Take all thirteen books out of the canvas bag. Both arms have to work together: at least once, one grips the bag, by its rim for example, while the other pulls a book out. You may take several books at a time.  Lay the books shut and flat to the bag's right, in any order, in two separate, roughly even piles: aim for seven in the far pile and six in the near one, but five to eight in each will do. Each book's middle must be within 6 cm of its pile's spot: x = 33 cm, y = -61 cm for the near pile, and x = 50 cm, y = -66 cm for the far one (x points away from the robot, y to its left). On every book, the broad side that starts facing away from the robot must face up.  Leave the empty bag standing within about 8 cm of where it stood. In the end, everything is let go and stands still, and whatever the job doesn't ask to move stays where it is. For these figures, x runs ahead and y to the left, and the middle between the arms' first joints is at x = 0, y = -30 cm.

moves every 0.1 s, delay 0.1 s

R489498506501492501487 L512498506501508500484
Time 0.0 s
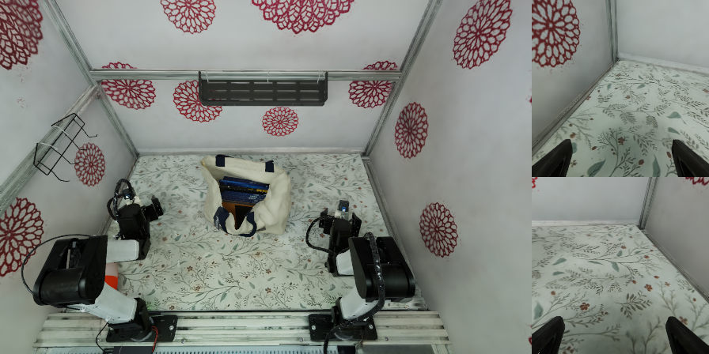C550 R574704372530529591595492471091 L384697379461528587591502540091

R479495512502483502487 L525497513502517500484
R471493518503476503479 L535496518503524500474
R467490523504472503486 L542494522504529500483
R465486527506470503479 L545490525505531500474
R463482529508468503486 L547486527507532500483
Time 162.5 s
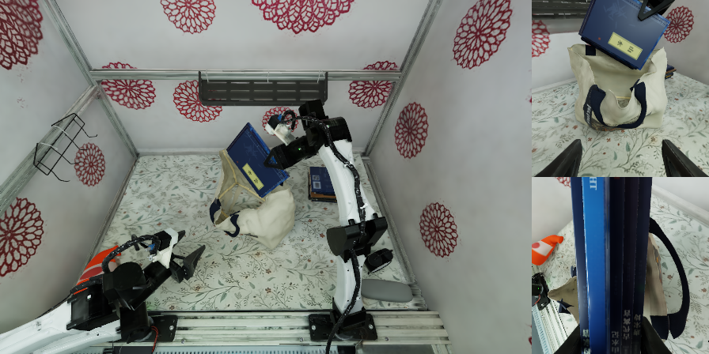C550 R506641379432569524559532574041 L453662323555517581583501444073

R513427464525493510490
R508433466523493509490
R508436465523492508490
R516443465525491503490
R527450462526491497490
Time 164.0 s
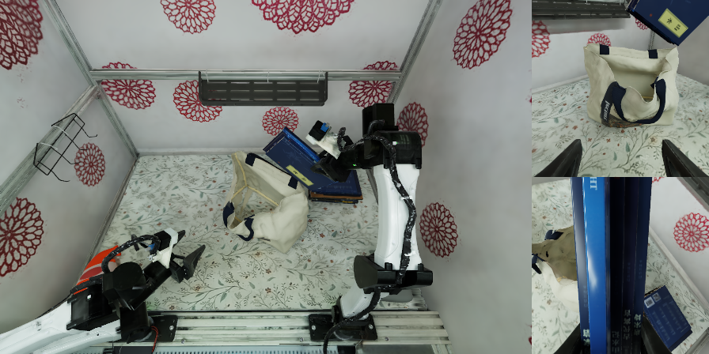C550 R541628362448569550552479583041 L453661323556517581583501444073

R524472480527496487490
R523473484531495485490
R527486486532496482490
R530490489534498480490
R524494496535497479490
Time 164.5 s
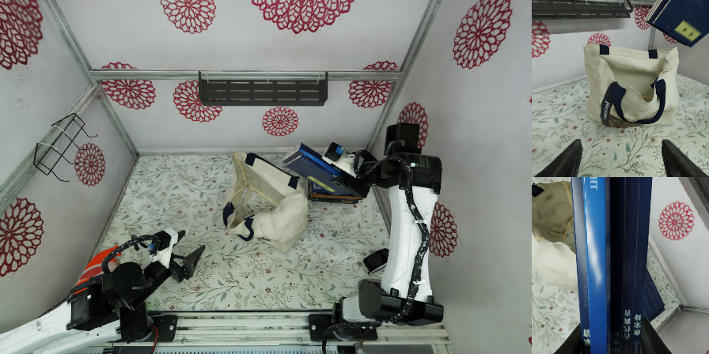C550 R554635356461569561546457578041 L453661323556517581583501444073

R519495502535497479490
R514491506533497481490
R512491509532497482490
R510490511532498482490
R509495510531498482490
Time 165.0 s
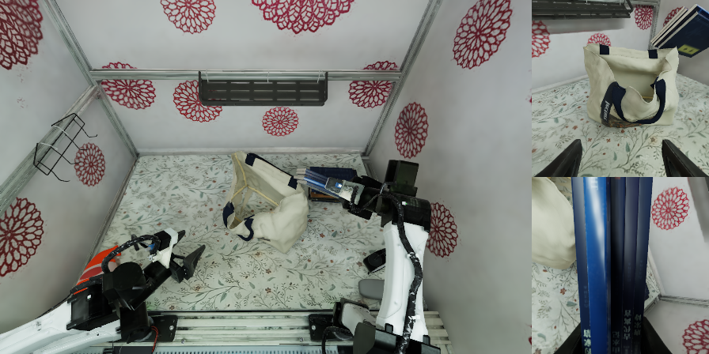C550 R560649355471562573535435568041 L453661323556517581583501444073

R507489507524499486490
R509498506519500485490
R510510505516500485490
R510520503517500483490
R507502501516499485490
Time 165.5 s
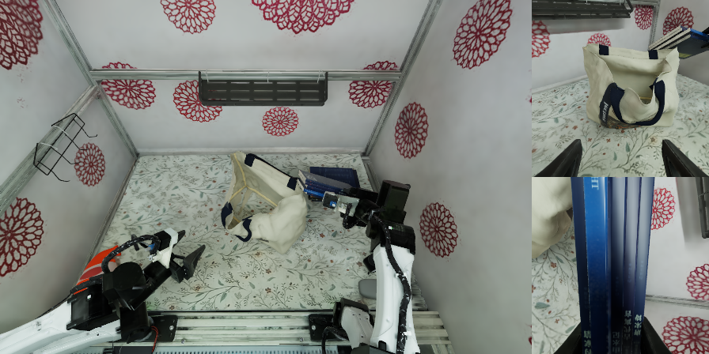C550 R563660358478551583525421555041 L453661323556517581583501444073

R506504501515500486490
R506494507521499485490
R507490511528499484490
R506487513528498485490
R506483515527498486490
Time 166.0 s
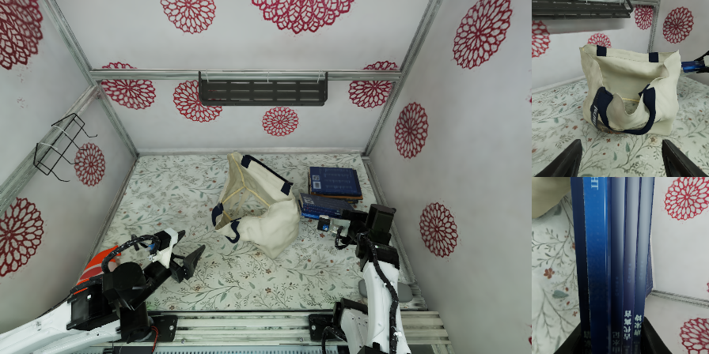C550 R564685353483557580516421559041 L453661323556517581583501444073

R505481516527498488490
R505471517526499489490
R505472517525499491490
R505473519524500492490
R505481519523499493490
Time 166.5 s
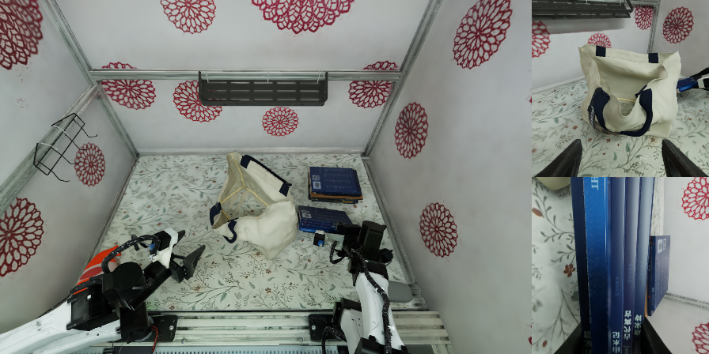C550 R565699351485555582510418557041 L453661323556517581583501444073

R505478519520500494490
R504479519519499495490
R504484516515500497490
R503490514513501498490
R503494511510501499490
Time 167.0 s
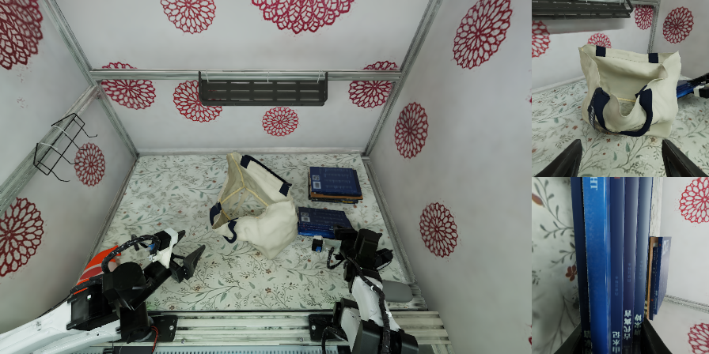C550 R565705353486548586506413550041 L453661323556517581583501444073

R503497508507501499490
R502498505504502500490
R502500504502502500490
R502502503
R503505503
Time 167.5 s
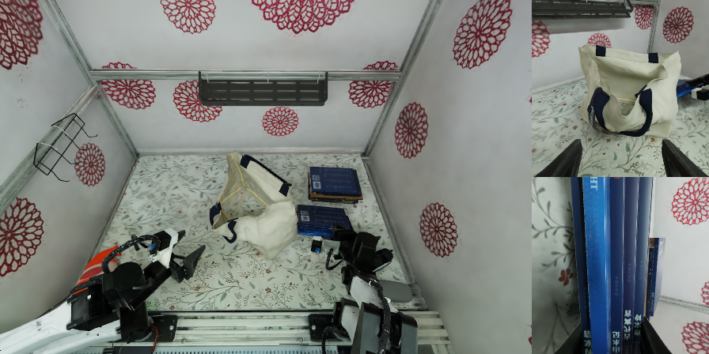C550 R565706355485543589505411544041 L453661323556517581583501444073

R503507501
R502509500
R502510499498502501490
R503510499497503501490
R503509498496503501490
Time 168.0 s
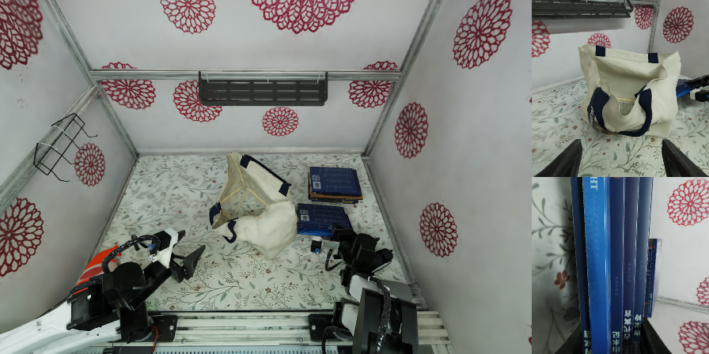C550 R565707356485540591505409541041 L453661323556517581583501444073

R503508497495503501490
R503508497495503501490
R503508497495503501490
R503508497495503501490
R503508497495503501490
R502508497495502501490
R502508497495502501490
R502508497495502501490
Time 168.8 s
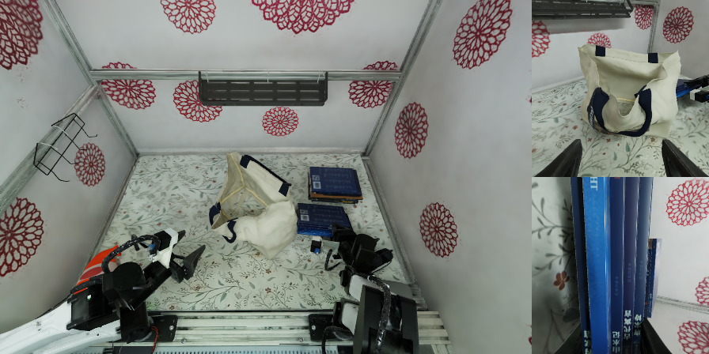C550 R565707356485540591505409541041 L453661323556517581583501444073

R502508497495502501490
R502508497496502501490
R502508497496502501490
R502508497496502501490
R502507497497502501490
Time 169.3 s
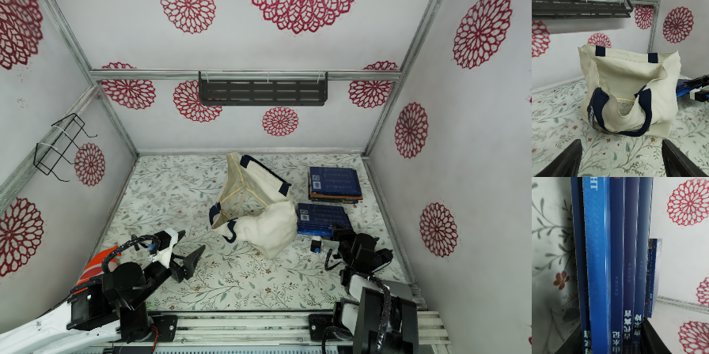C550 R565707356485540590505409541041 L453661323556517581583501444073

R501502496495500502490
R500498493494499502490
R506494495497499501490
R512492498501499500490
R511500500501499500490
R508507501500500500490
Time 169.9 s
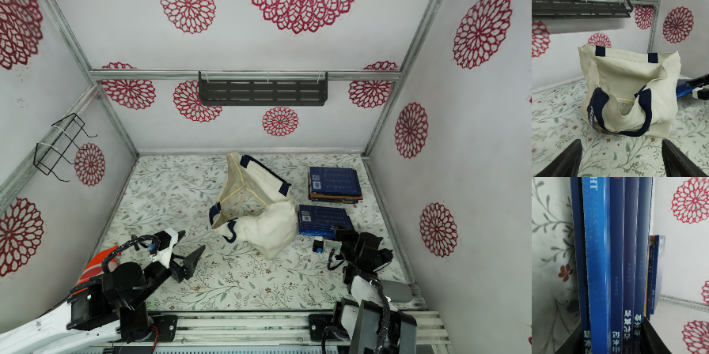C550 R567706354485544589505411545041 L453661323556517581583501444073

R505515498493502501514
R503523493484502503512
R502524492480502503522
R500505502487498501510
R498504503487498502516
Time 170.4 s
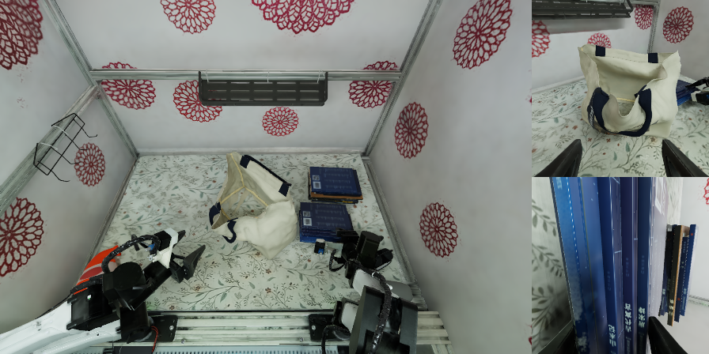C550 R569716351487562577512424563062 L453661323556517581583501444073

R497498508490496502512
R494500497492495501510
R492502486493495501500
R489502474495494501500
R487502467495494502500
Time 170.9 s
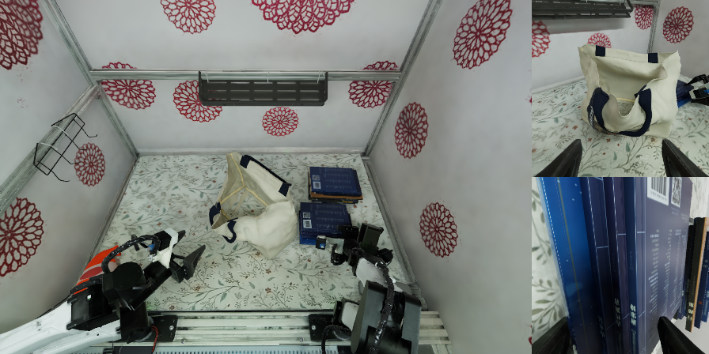C550 R569716350486571569513433573077 L453661323556517581583501444073

R487501464497494502500
R488499466499494502500
R488488473501494502500
R488478481503494502500
R488457493506493501500
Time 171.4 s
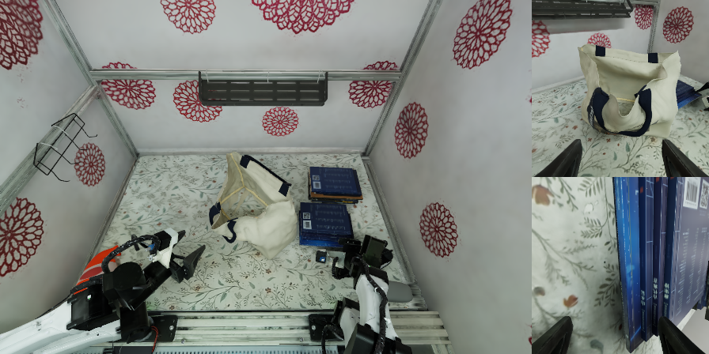C550 R567716335487577562515440578077 L453661323556517581583501444073

R491438505511493500500
R492424511513493499500
R490426508511493500500
R489448505509493501500
R491468506508494501500
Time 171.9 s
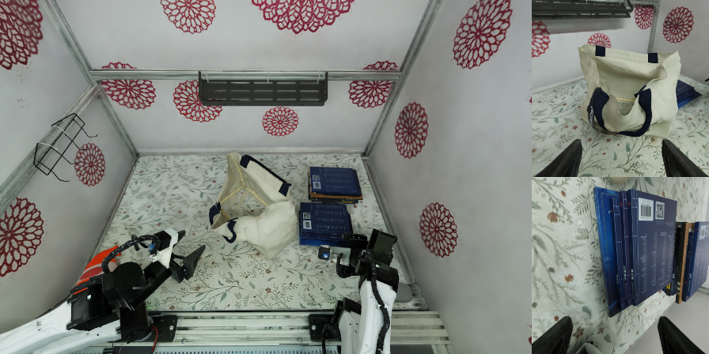C550 R567695334489576564514437577077 L453661323556517581583501444073

R491482507508494501500
R493482511510494500500
R495480514512494499500
R496478516513494499500
R496479516513494499500
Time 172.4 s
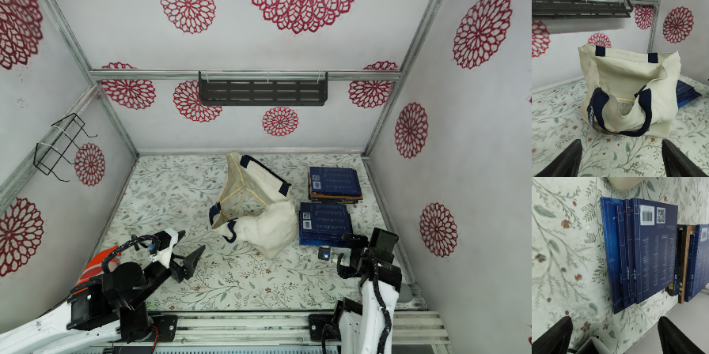C550 R565696331487577562515440579077 L453661323556517581583501444073

R497481516512494499500
R498485513510496498500
R500490509507497499500
R500494505504499499500
R501498502
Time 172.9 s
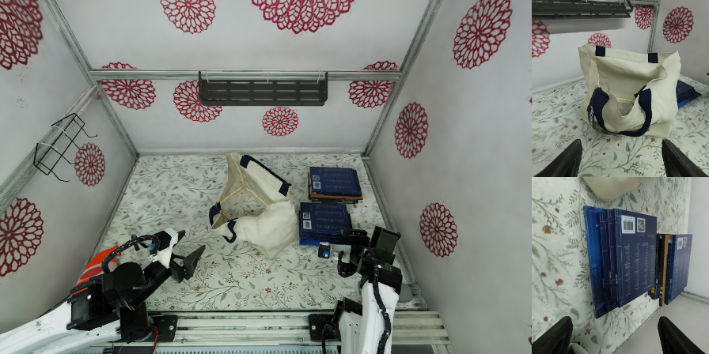C550 R564691335483571569510432572077 L453661323556517581583501444073

hold
hold
R501501499
R501501499
R501501499
R501501499
R501501499
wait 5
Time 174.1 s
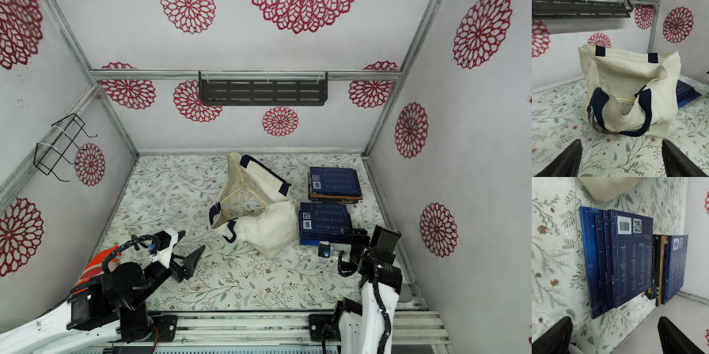C550 R564691336484570569510431572077 L453661323556517581583501444073

hold
hold
hold
hold
hold
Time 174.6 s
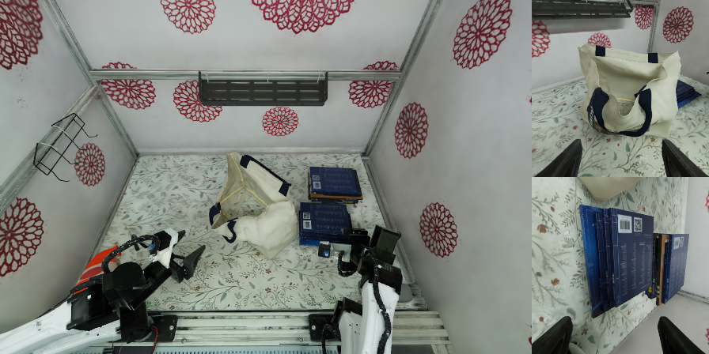C550 R565691335484571569510432572077 L453661323556517581583501444073

hold
hold
hold
hold
hold
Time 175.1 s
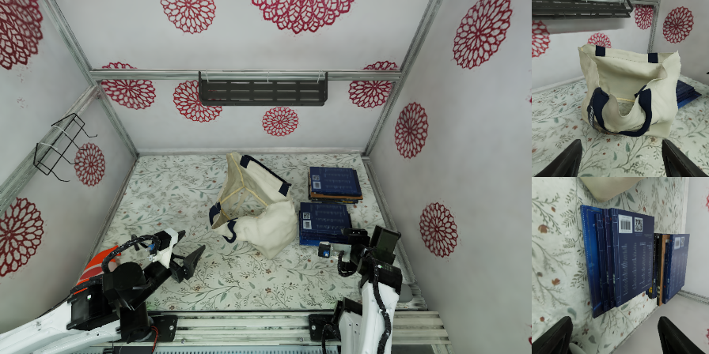C550 R564691335484571569510432572077 L453661323556517581583501444073

done
